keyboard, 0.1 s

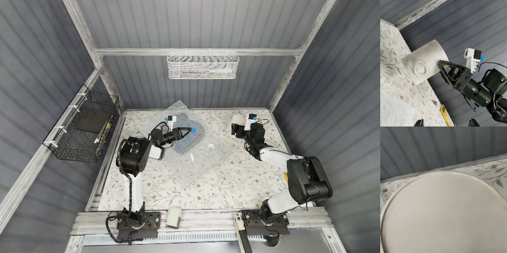R 294 720 579, -13 37 92, 96 26 3, 89. L -9 701 537, 92 -11 37, 9 -86 -50, 36. Camera 885, 0 78 63, 100 0 0

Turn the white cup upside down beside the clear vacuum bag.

R> d6 f8 s4 l2 x41
